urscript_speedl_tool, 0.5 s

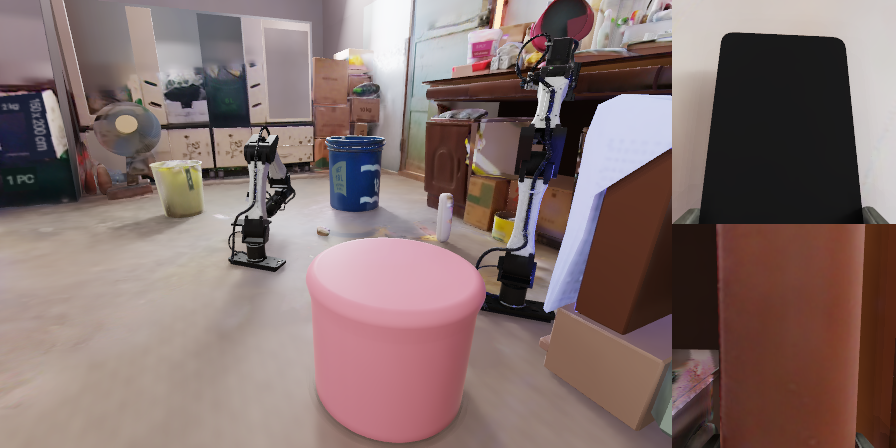R 728 -77 1129, 72 2 70, 1 -100 1, 58. L -350 465 1405, -69 72 11, 18 2 98, 74. Camera 512, 0 32 95, 100 0 0

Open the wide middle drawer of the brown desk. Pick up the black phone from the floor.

speedl(in_tool([0.040, -0.005, -0.110, -0.01, 0.03, -0.01]), a=5) # right
rq_move(209) # right
speedl(in_tool([0.022, 0.001, -0.022, 0.00, 0.00, 0.00]), a=5) # left
rq_move(166) # left
